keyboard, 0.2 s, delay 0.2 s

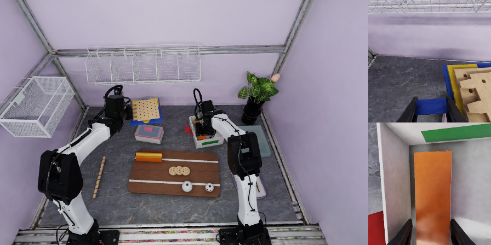R 87 833 613, -21 92 32, 97 15 19, 49. L -301 674 653, -11 49 87, 99 4 11, 35. Camera 881, -1 77 64, 100 1 0

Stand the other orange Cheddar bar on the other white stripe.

L> x35
